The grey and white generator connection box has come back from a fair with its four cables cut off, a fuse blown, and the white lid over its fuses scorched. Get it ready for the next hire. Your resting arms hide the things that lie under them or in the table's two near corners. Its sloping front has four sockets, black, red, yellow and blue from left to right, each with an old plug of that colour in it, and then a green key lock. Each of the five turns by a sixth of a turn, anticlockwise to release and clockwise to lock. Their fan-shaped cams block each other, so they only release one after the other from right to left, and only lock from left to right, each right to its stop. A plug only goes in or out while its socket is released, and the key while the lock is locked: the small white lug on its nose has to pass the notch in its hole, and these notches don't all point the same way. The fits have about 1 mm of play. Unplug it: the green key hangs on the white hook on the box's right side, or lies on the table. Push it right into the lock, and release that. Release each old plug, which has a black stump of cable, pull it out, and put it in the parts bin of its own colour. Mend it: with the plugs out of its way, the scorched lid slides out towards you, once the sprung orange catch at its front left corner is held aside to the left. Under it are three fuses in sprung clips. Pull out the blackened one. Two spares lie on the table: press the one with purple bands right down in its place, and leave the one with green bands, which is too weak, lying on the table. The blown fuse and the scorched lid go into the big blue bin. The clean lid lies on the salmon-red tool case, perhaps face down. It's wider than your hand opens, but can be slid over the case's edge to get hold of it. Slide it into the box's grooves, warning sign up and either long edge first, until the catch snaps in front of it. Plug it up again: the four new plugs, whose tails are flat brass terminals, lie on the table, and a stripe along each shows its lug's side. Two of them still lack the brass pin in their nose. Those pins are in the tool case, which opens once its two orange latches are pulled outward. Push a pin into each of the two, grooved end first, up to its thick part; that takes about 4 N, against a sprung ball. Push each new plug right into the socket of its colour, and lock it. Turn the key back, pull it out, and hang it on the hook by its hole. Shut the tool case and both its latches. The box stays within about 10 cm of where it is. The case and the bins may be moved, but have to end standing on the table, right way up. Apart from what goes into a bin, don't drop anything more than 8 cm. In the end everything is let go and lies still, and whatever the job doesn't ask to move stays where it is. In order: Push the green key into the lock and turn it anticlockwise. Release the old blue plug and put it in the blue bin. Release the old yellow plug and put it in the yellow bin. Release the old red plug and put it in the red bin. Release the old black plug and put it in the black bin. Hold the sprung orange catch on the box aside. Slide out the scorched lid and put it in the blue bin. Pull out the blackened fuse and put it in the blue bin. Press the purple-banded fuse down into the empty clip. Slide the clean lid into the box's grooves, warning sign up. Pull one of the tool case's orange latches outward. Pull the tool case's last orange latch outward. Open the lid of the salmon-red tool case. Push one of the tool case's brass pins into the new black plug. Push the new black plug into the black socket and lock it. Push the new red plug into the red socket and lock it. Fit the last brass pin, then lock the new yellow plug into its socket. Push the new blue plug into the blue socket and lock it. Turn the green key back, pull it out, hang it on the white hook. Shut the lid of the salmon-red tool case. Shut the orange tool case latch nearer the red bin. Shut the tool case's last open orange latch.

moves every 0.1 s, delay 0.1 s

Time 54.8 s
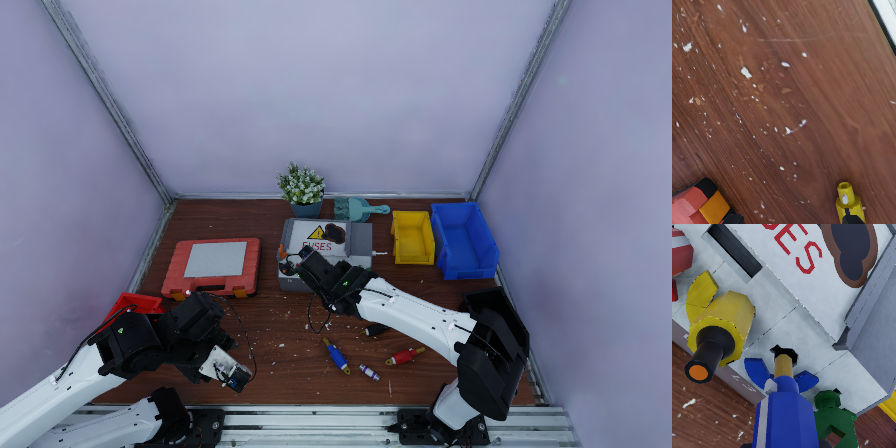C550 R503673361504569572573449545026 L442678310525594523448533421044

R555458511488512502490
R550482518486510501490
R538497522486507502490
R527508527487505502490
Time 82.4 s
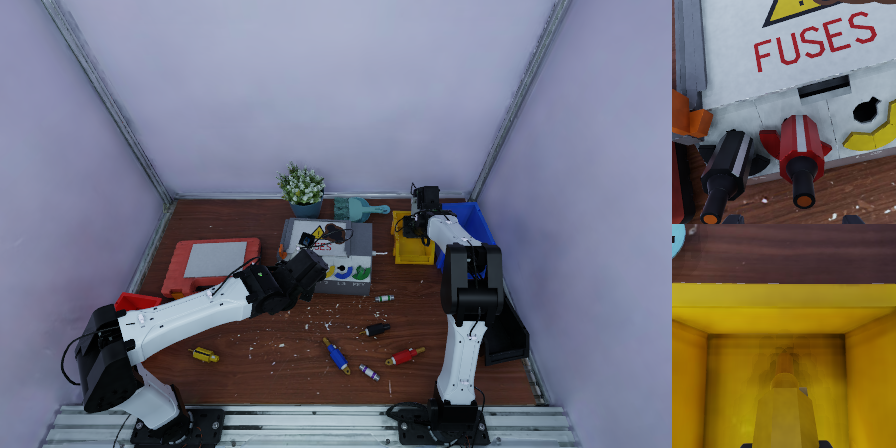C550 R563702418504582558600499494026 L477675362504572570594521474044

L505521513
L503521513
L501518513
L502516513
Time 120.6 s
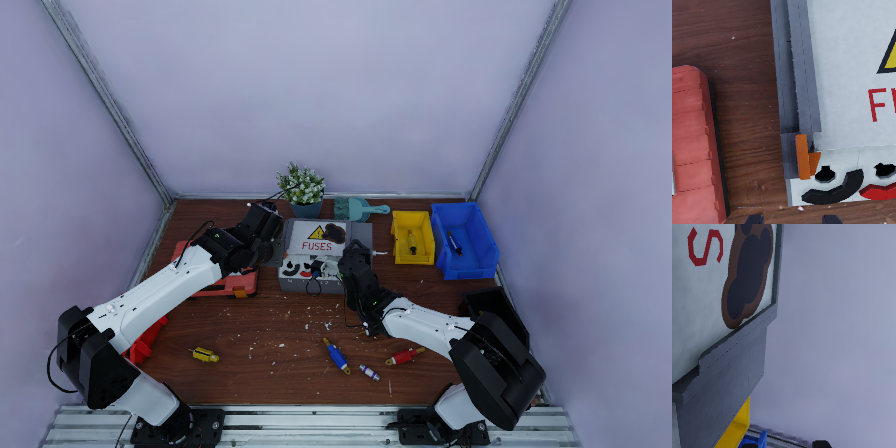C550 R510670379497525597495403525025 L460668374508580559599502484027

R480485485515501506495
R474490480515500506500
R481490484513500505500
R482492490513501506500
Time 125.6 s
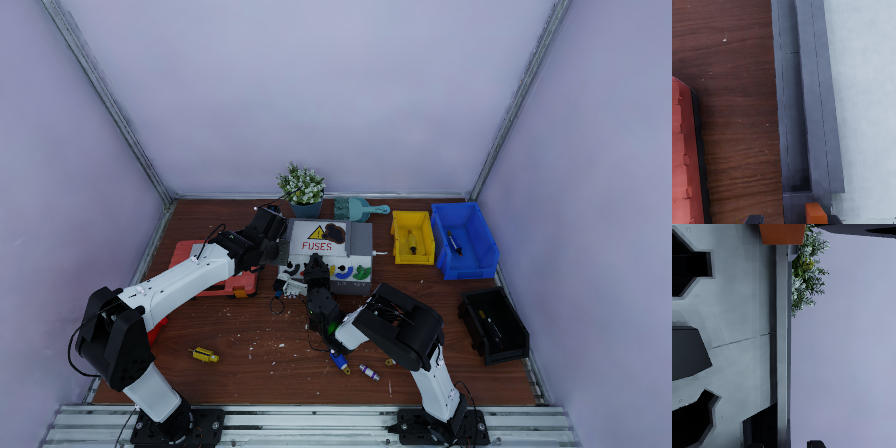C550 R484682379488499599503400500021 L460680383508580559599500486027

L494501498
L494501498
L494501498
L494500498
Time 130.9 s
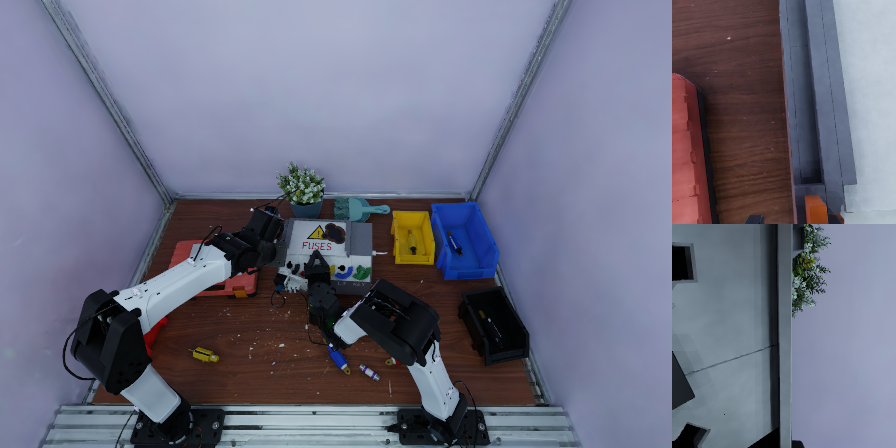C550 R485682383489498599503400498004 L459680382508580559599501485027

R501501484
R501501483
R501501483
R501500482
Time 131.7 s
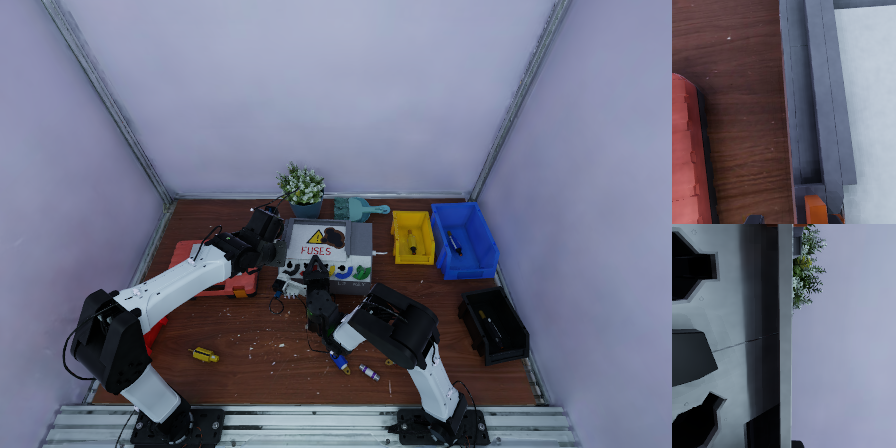C550 R484682379489497599503400497004 L459680382508580559599501485027

R501500482
R501500481
R501500481
R501499482
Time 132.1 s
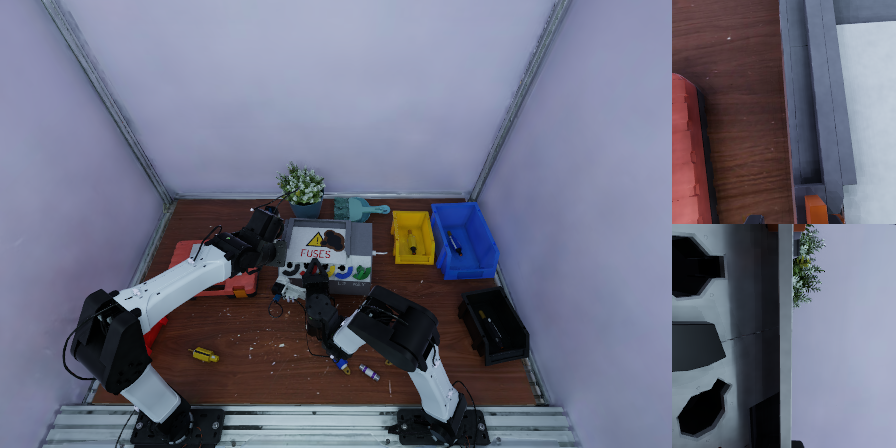C550 R484682376489497599503400497004 L459680382508580559599501485027

R501499482
R502499482
R502499482
R501499482
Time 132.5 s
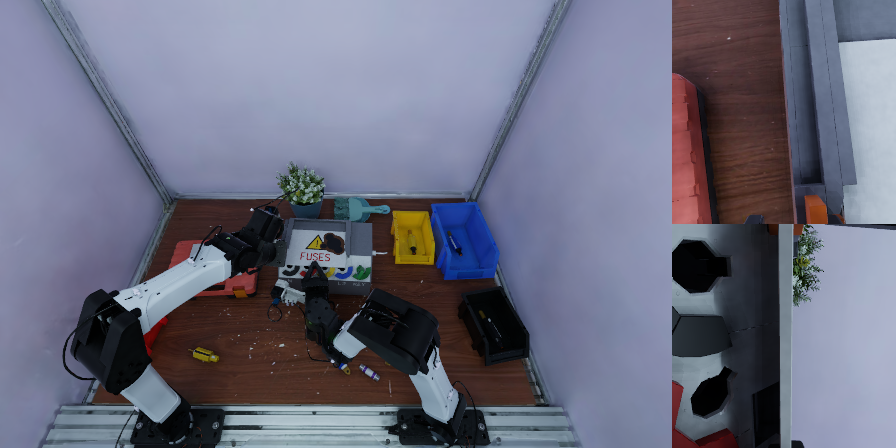C550 R484682374489497599503400497004 L459680382508580559599501485027

R501499482
R501499482
R502499482
R502499482
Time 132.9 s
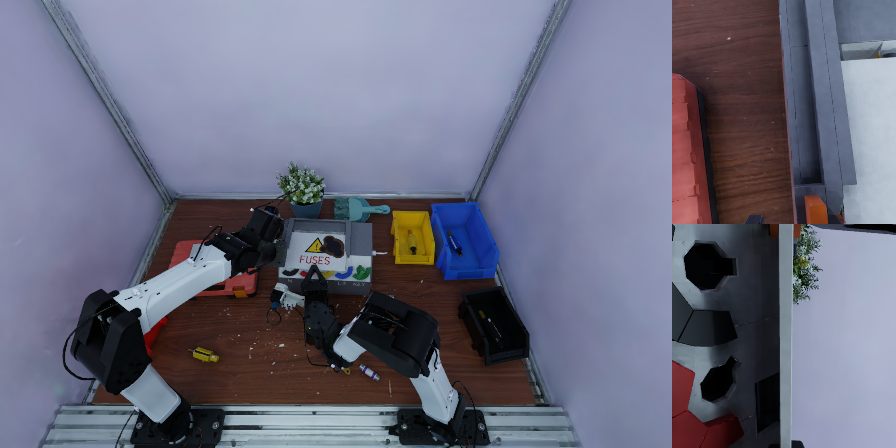C550 R484682371490497599503400497004 L459680382508580559599501485027

R502499482
R502499482
R502499482
R502499483
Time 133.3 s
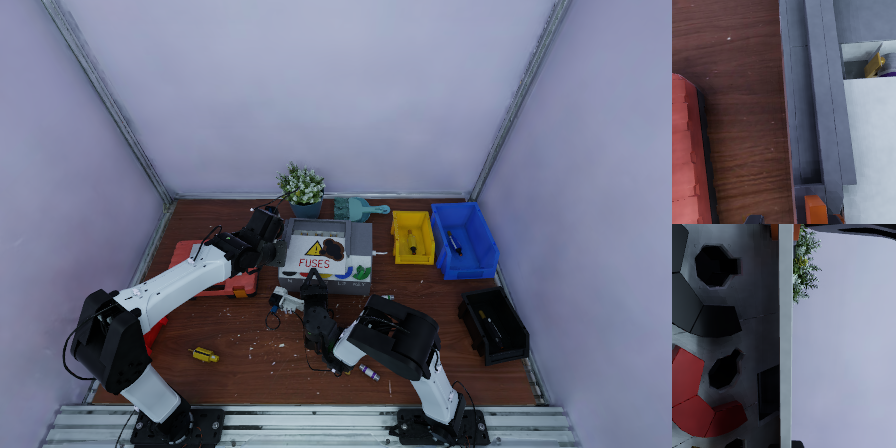C550 R483682368490497599503400497004 L459680382508580559599501485027

R502498482
R502498482
R502498482
R502498483
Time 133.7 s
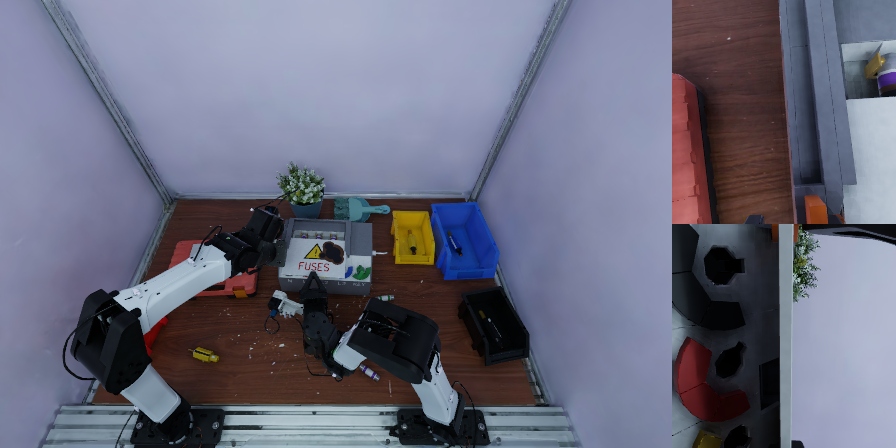C550 R483682366490497599503400497004 L459680382508580559599501485027

R502498483
R502498483
R502498483
R502498482
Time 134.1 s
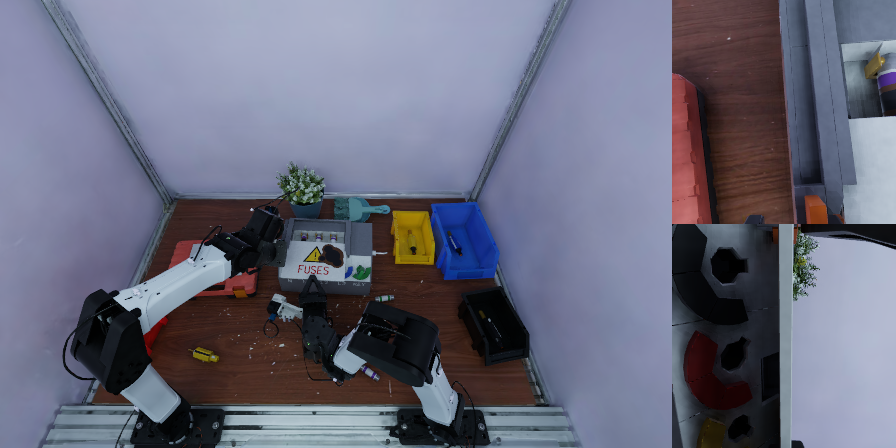C550 R483683363490497599503400497004 L459680382508580559599501485027

R502498483
R502498483
R502497483
R502497483
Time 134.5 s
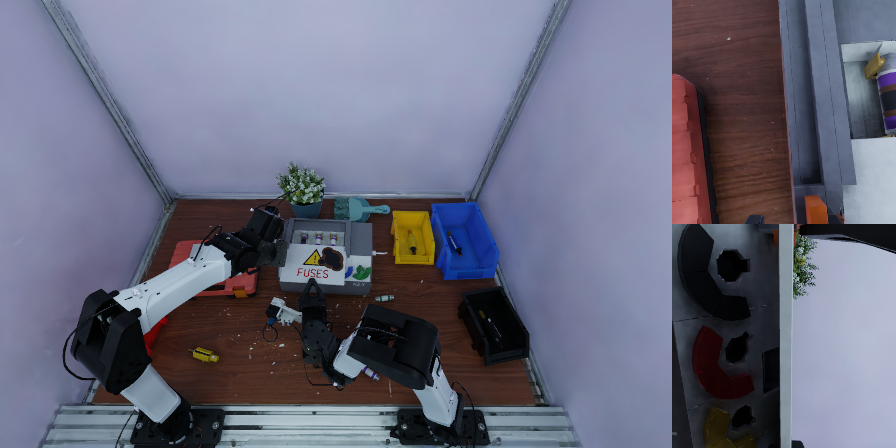C550 R483683361490497599503400497004 L459680382508580559599501485027

R502497483
R502497483
R502497484
R503497486
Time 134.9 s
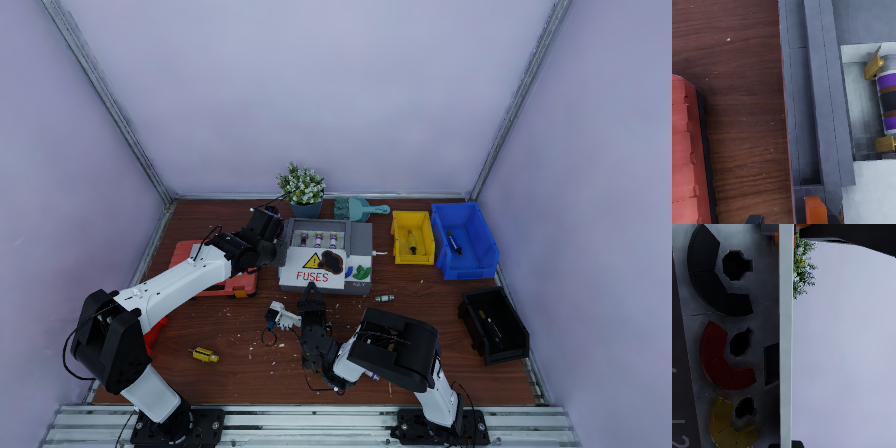C550 R483683358490497599503400498004 L459680382509580559599501485027

R503497489
R503497490
R503497491
R503497491
R503497491
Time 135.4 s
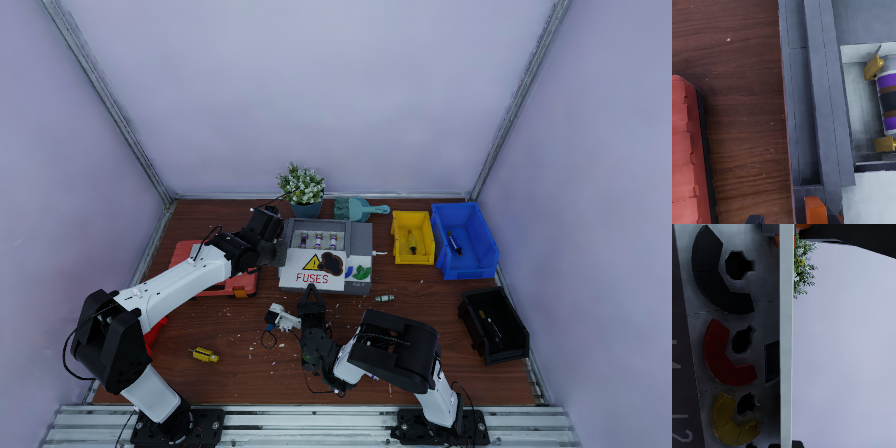C550 R483683357490497599503400498004 L459680382509580559599501485027

R502497493
R502497497
R501497500
R501497500
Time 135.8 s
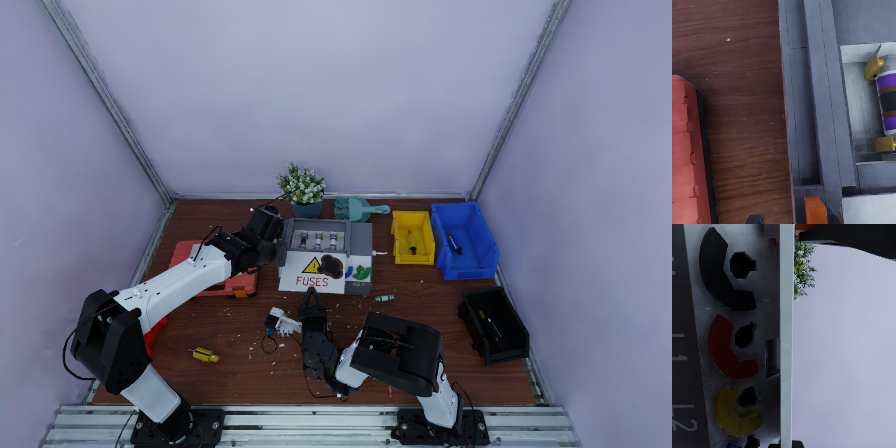C550 R483683355488498599503400498004 L459680382509580559599501485027

R501497501
R501497501
R500497501
R500497501
R500498501
R500498501
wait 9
R498490492 L507501500
R497482484499499500496 L514500499
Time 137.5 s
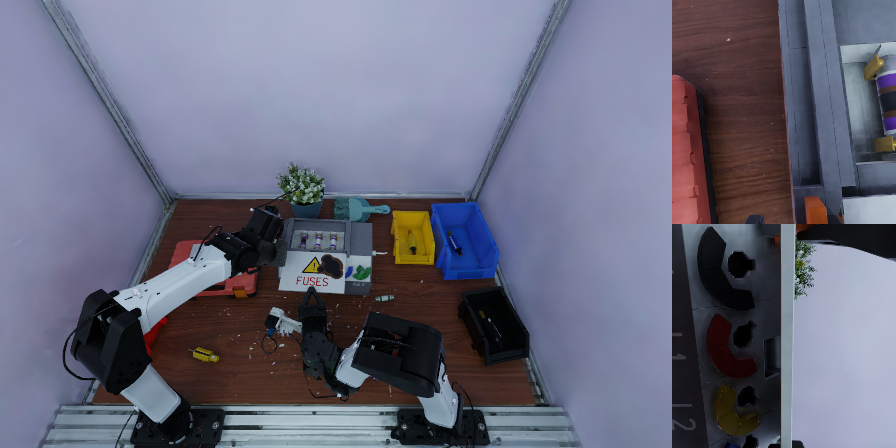C550 R483682355489498599503400498004 L459680382509580559599501485027

R499466492498501501496 L511486488
R501457503496502500496 L504472475
R499471508496501499496 L492467466497500498500
R495487506497499500496 L483465460495501496500
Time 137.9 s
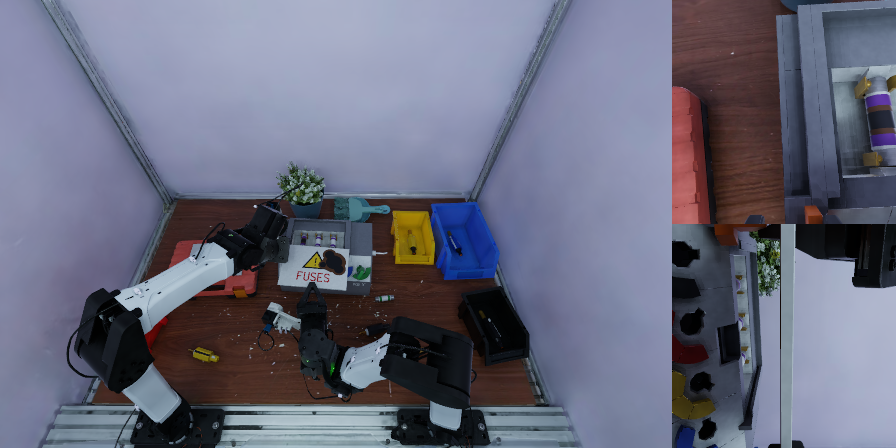C550 R484670353492498600505400498004 L460675383507578562599502488027

R493504502497498498496 L482475464494501495500
R499501505496499496496 L477485468493502493500
R505486509495501497496 L469492472493501491500
R508475510496501499496 L468497474493502492500
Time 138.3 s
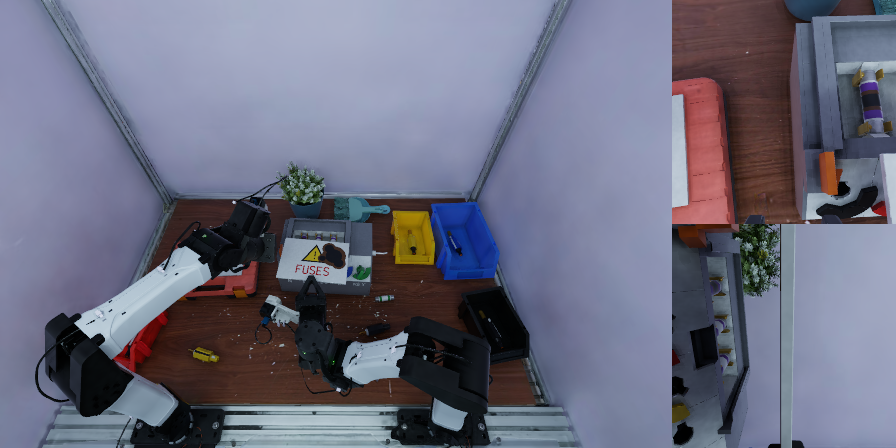C550 R484666354492500600505400500004 L453664377510577563599496489026

R514468513496502501496 L470499469494504491500
R517474515494503500496 L473500467495507490500
R515484515493502497496 L477502468495507491500
R514488520492503497496 L490503474496508493500
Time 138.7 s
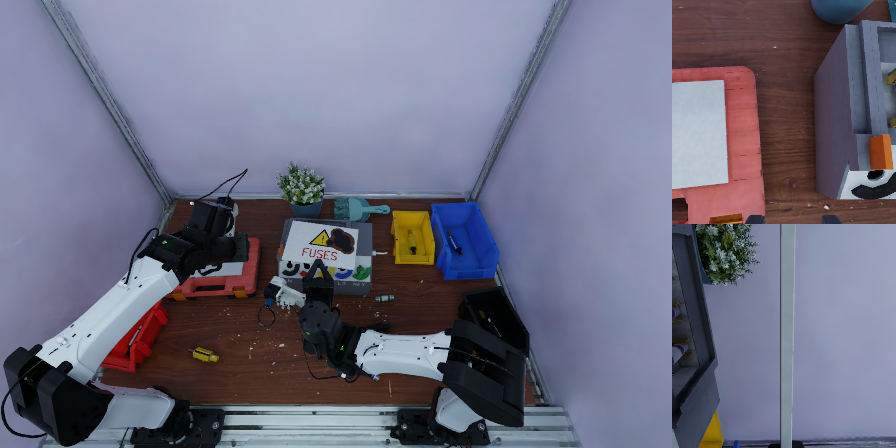C550 R490653358496501600510400501004 L440661373514576563599487494026

R514490525491503498496 L505506480495509496500
R512493526491503498496 L510512483494508497500
R512494530490503500496 L509513485494507498500
R512496533489504501496 L508512485494506499500
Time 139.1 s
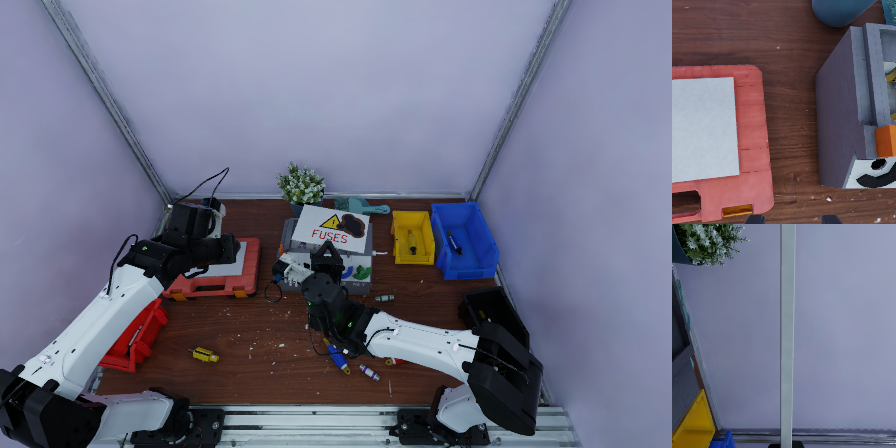C550 R495646365501506600511401506004 L437659371518575564598483492026

R510499532490503501496 L508512485495506499500
R509504535489504501496 L505509487496505499500
R507514537488504500496 L503505491497503499500
R505518536488503500496 L502499495
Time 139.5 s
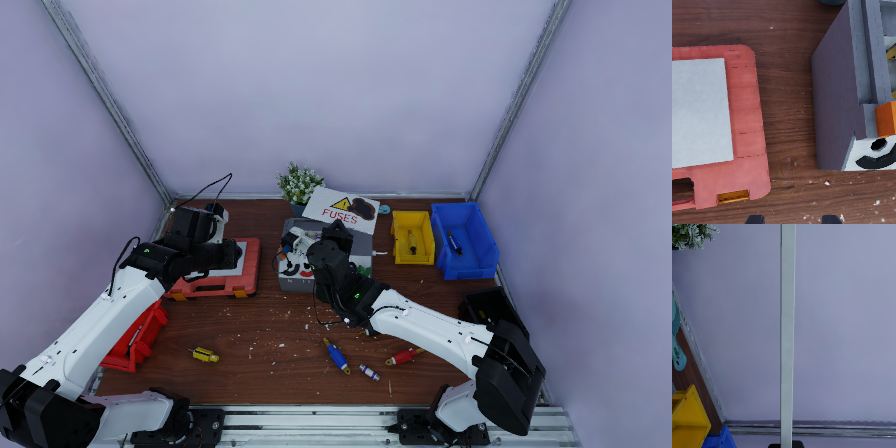C550 R501639376506512599517402511004 L438662368520578559598482489026

R510519536488504501496 L501498499
R514517536488505503496 L501498500
R514515533489505504496 L500497501
R518516533488506505496 L500497501
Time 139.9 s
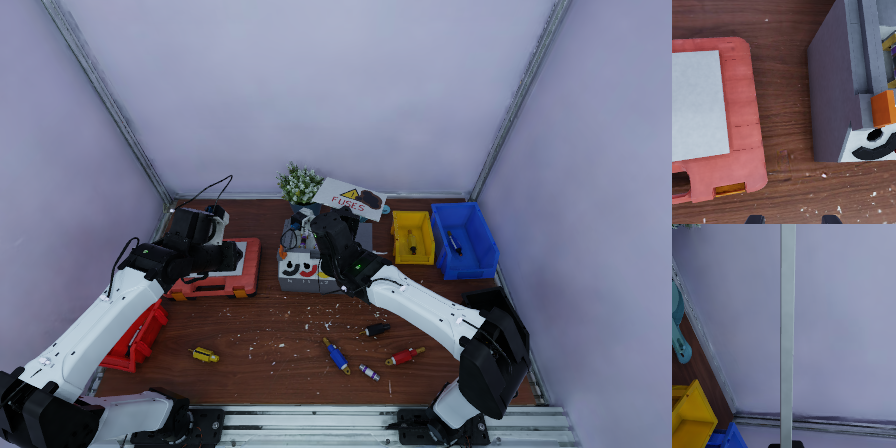C550 R506640387512520597520404518004 L438663367521578558598482488026

R520519532487506505496 L500497501
R519519529488505505496 L500497501
R523521528488506505496 L500497501
R525522528487506506496 L500497501
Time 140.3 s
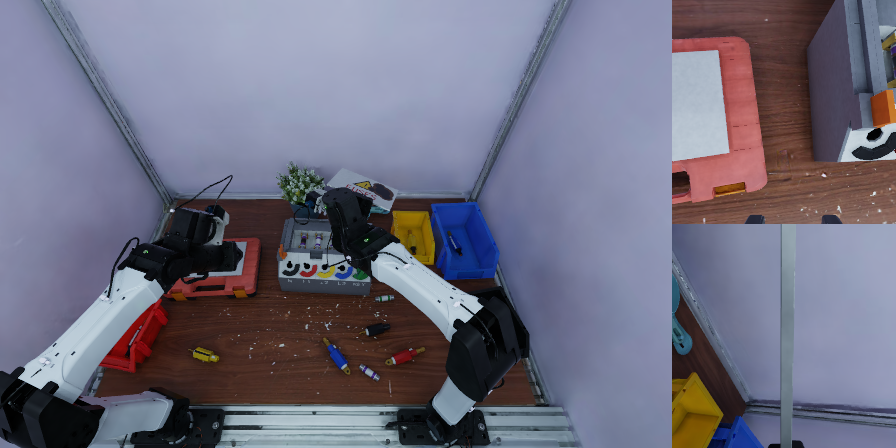C550 R515640397518528594528407523004 L438663367522578558598482488026

R523521526488506506496 L500497501
R527521525488508507496 L500497501
R529523523487508508496 L500498501
R527523520488508508496 L500498501
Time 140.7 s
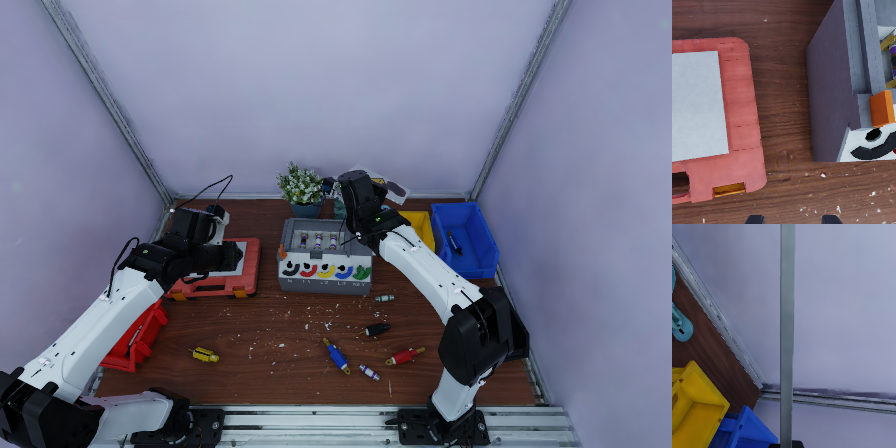C550 R524641405523537590536411527004 L438662367522578558598482488026

R531524519488508508496
R533525517487509509496
R530524516488508509496
R533524514488509509496
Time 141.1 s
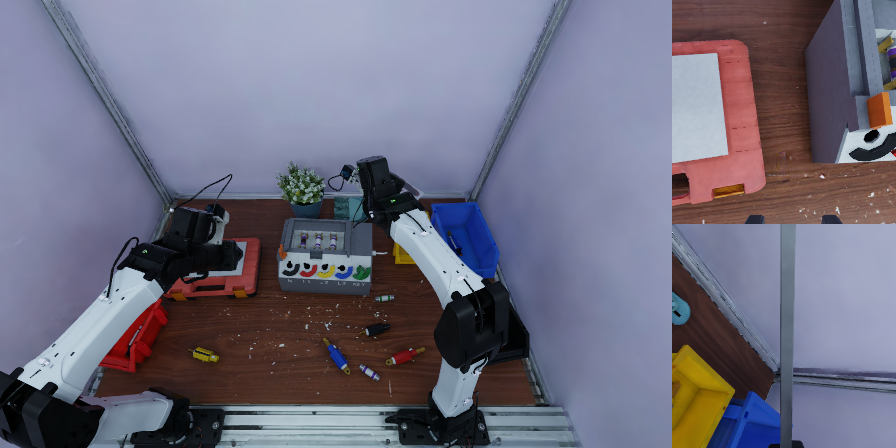C550 R536642410527545585546416529004 L438662367522578559598482488026

R535526512488510510496
R531526510488509510496
R535526509488510511496
R536527507487511511496
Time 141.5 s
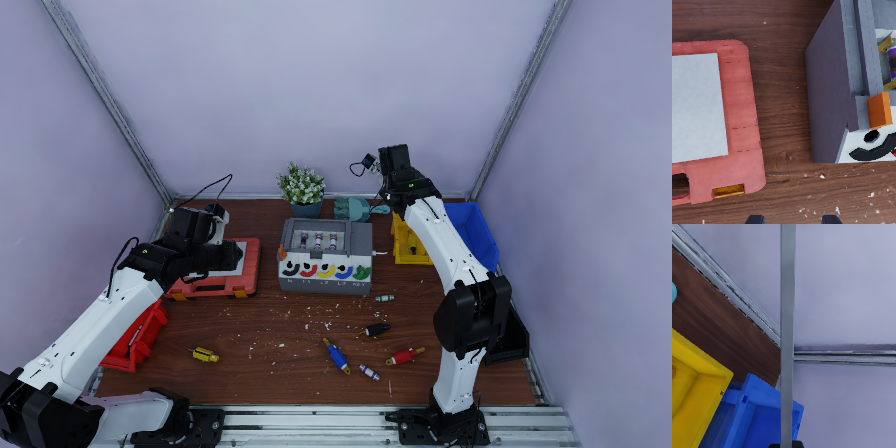C550 R548644414531553579557423529004 L438662367522578559598482488026

R533526505488510510496
R535528503488511511496
R537530500487512512496
R533528500488511512496
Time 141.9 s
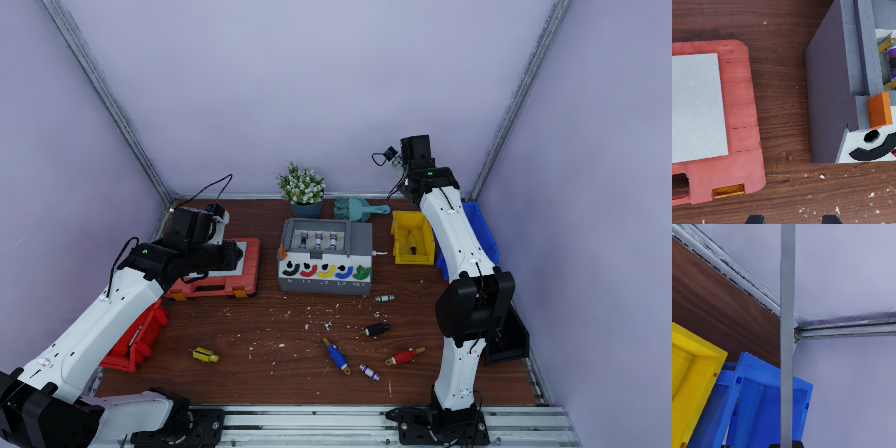C550 R561645415534561572568431526004 L438662367522578559598482488026

R536528497488512513496
R537530493488512514496
R532529493488511513496
R534529491488513513496
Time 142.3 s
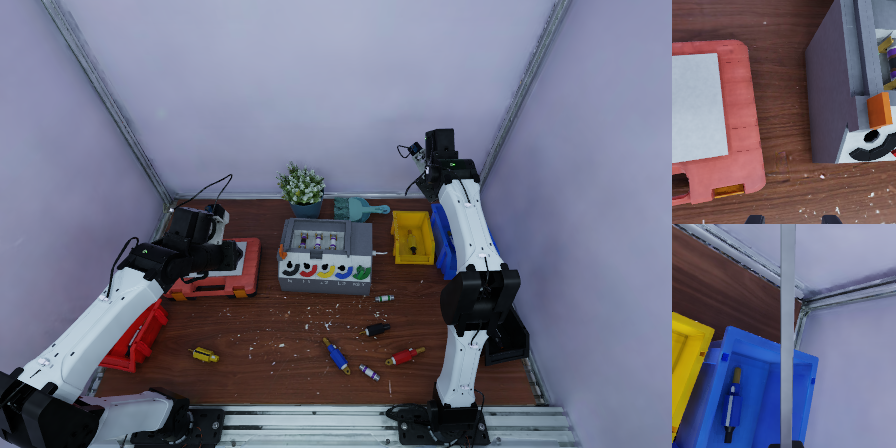C550 R574647415535568565578441521004 L438662367522578559598482488026

R534530489488514514496
R529530489489512513496
R531532485489513514496
R532534484489514515496
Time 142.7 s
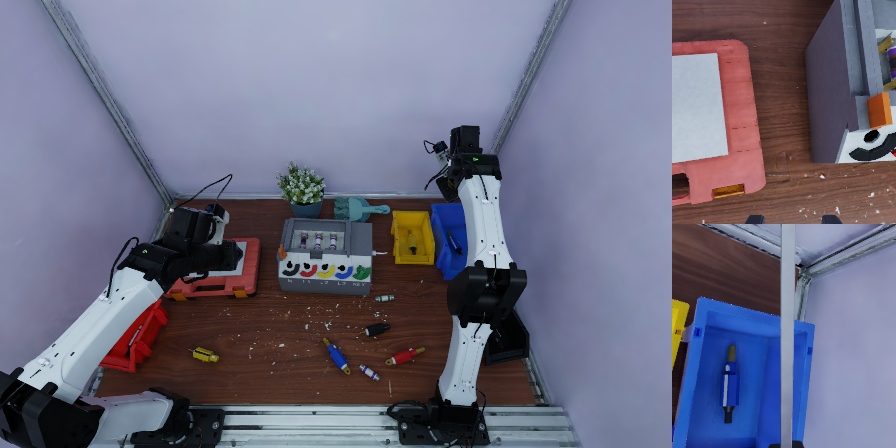C550 R586650412535574557586450512004 L438662367522578559598482488026

R526532486490512514496
R519543489491509512496
R510553491491506510496
R502560494492504507496
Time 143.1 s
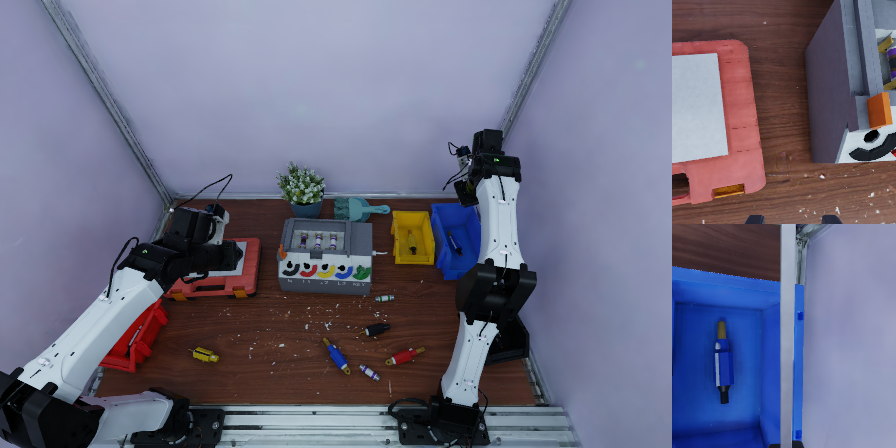C550 R596656407534581549591460504004 L438662367522578559598482488026

R499546497497502505496
R498527501503502503496
R500508504506502502496
R500504504506502501496
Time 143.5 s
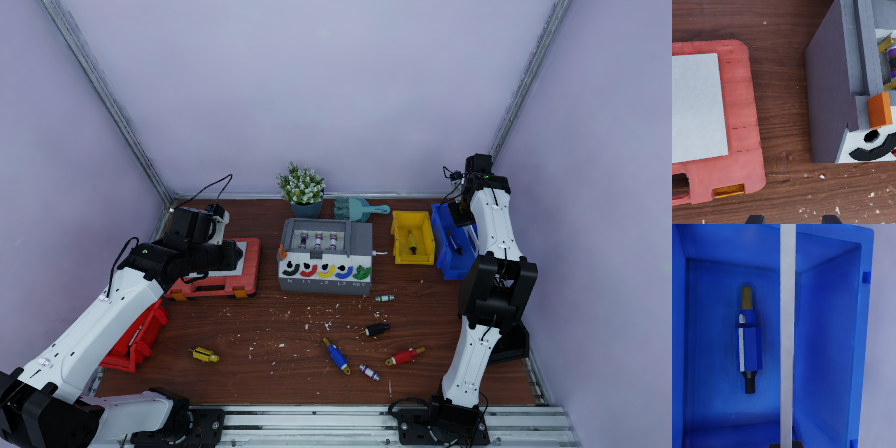C550 R595674405530586541593465506004 L438662367522578559598482488026

R500507503504501501496
R500514499
R500515499
R500513499
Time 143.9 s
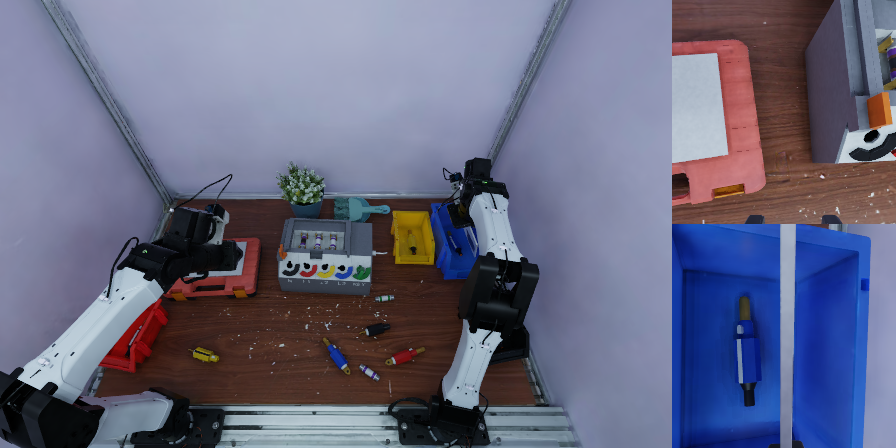C550 R595676406530584545593464504004 L438662367522578559598482488026

R500511498
R500509498
R500509498
R500507498
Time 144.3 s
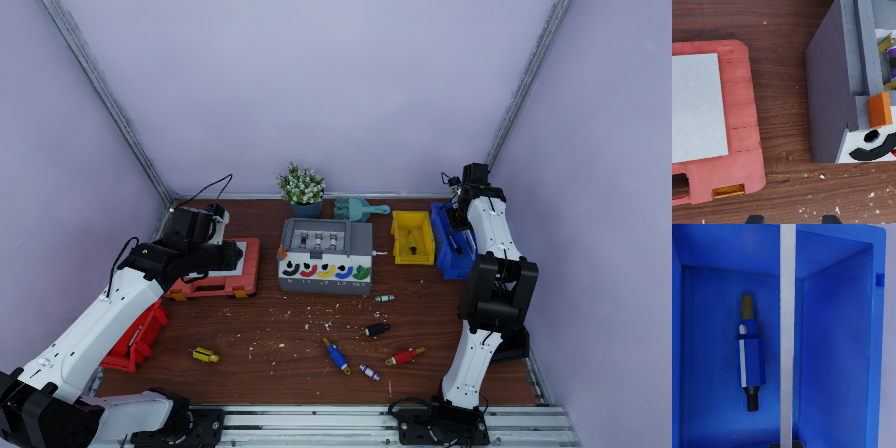C550 R595679406530584545593464504004 L438662367522578559598482488026

R500505498
R500503497
R500503497
R500503497
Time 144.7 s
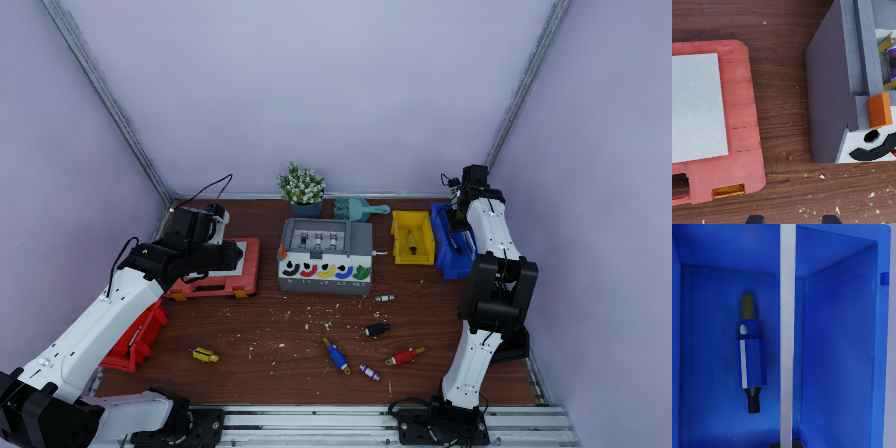C550 R595680406530584545593464504004 L438662367522578559598482488026

R500502497
R500502497
R500502498
R500502498
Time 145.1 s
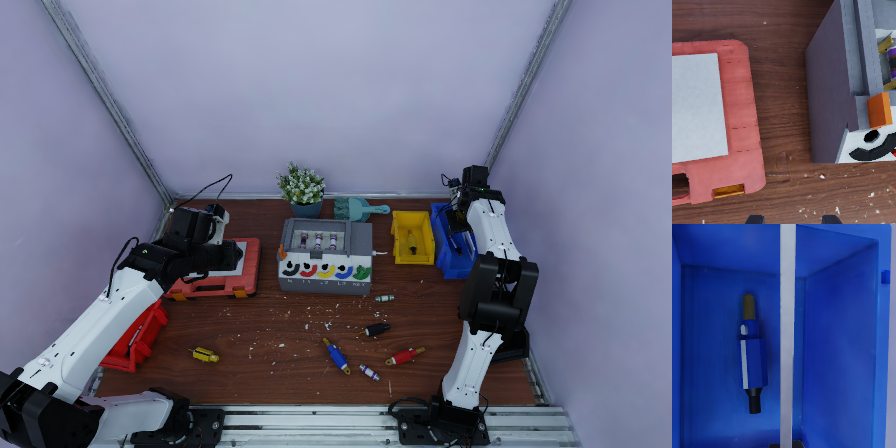C550 R595681406530584545593464504004 L438662367522578559598482488026

R500501498
R500501498
R500501498
R500501498
R500501498
R500501498
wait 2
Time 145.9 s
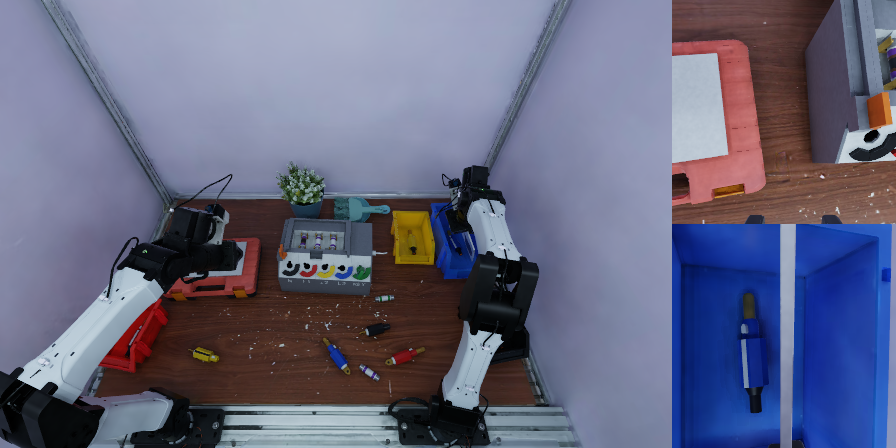C550 R595681406530584545594465503004 L438662367522578559598482488026

hold
hold
hold
hold
R500500500500500500521
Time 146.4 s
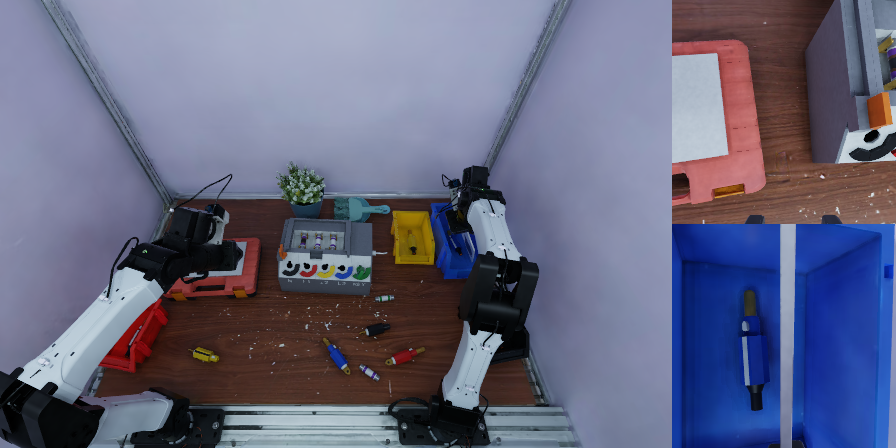C550 R595681405530584545594465503004 L438662367522578559598482488026

R500500500500500500521
R500500500500500500516
R500502501
R500504501
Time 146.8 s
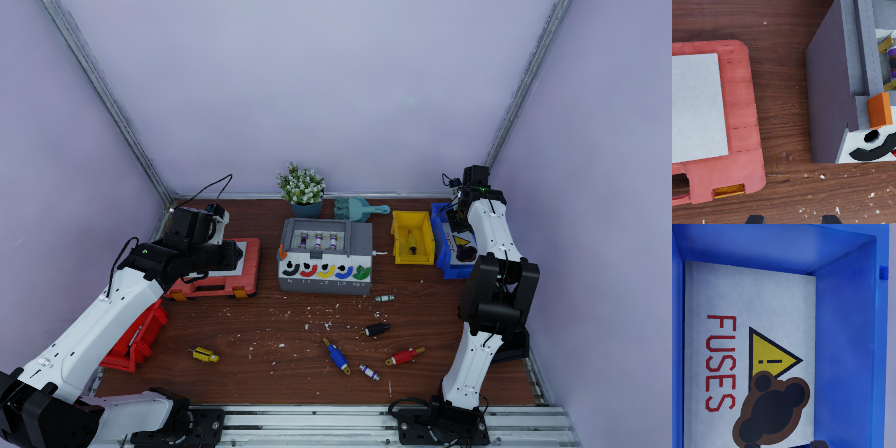C550 R595680405530584545594465503024 L438662367522578559598482488026

R500504501
R500504501
R500504501
R499481502
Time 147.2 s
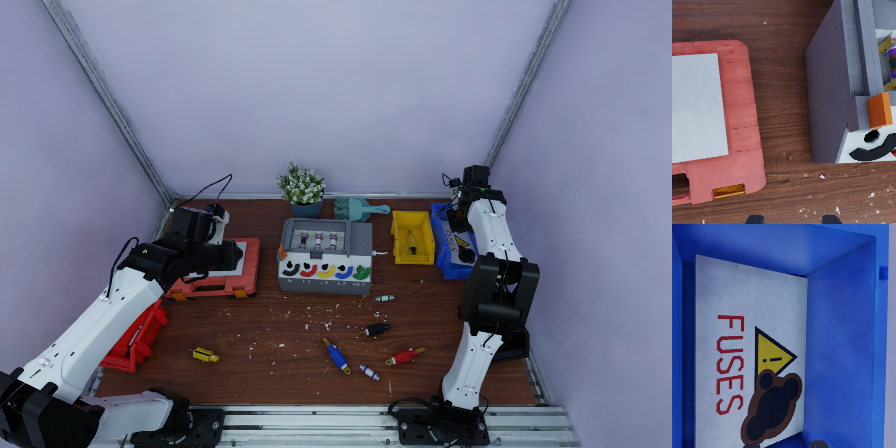C550 R595680405530584545594465503024 L438662367522578559598482488026

R498458502
R494440505
R489440503
R474475499493501503500
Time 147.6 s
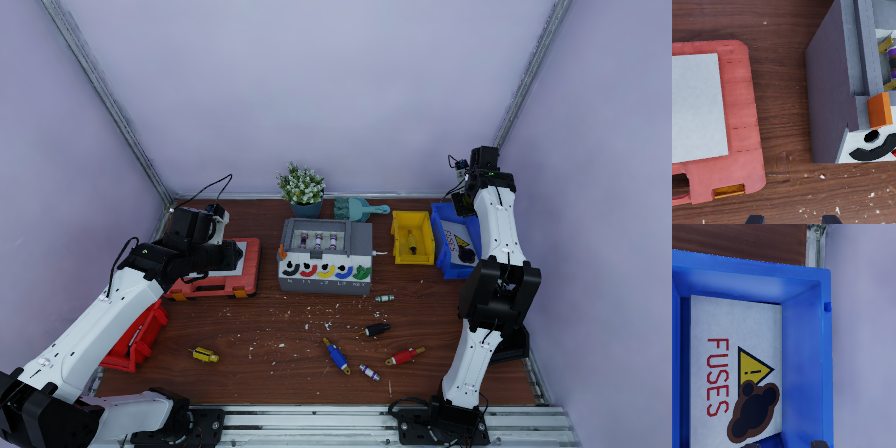C550 R596661409531580552593464500024 L438662367522578559598482488026

R460508497489501505500
R451530496487501506500
R451531500490502505500
R455522504496503504500
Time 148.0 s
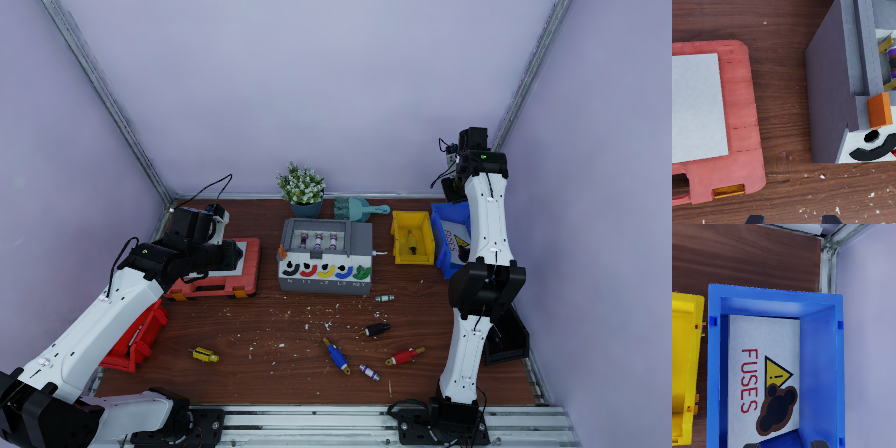C550 R584656411527582550595467502024 L438662367522578559598482488026

R457515506499504503500
R471513505499504502500
R470513505500504502500
R468515506500504502500
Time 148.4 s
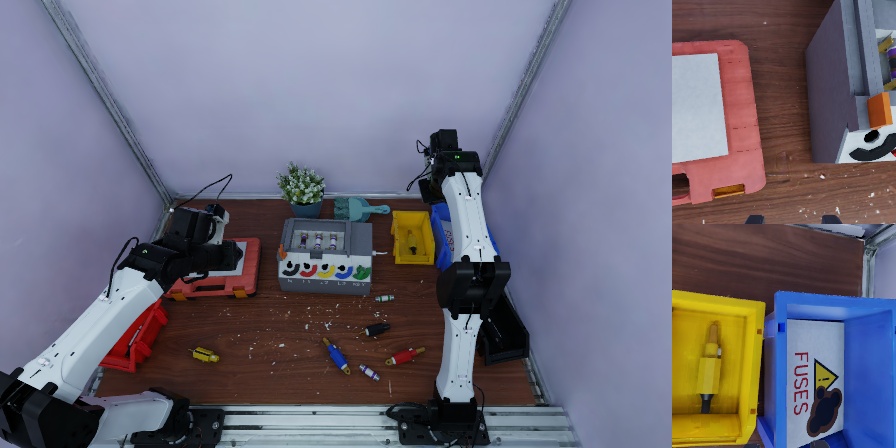C550 R571658412524583550596471502024 L438662367522578559598482488026

R461517507500504502500
R468515507500503501500
R467516506500503502500
R466516506500504502500
